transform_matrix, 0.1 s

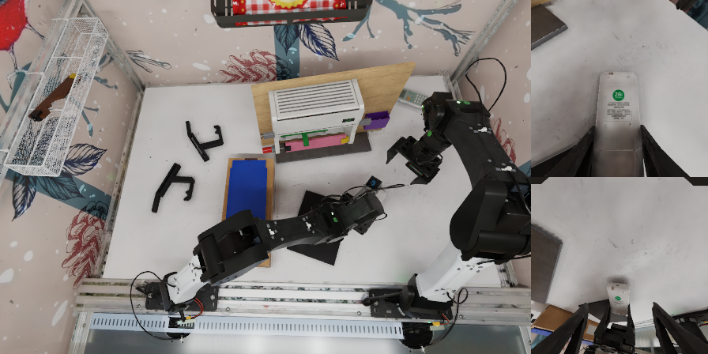R 340 -304 93, -8 20 -98, -71 -70 -9, 80. L 252 -205 25, 44 -51 -74, -66 -74 12, 55. Camera 0 5 853, 39 8 -92, 3 -100 -8
right matrix: 0.698 -0.712 -0.076 0.340 -0.690 -0.697 0.198 -0.304 -0.194 -0.086 -0.977 0.093; gripper: 0.080
left matrix: 0.616 -0.656 0.436 0.252 -0.434 -0.744 -0.508 -0.205 0.658 0.124 -0.743 0.025; gripper: 0.055

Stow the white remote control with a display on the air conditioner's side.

right matrix: 0.679 -0.711 0.182 0.339 -0.728 -0.621 0.290 -0.293 -0.093 -0.329 -0.940 0.118
left matrix: 0.683 -0.635 0.360 0.231 -0.251 -0.667 -0.701 -0.187 0.685 0.389 -0.615 0.076; gripper: 0.014
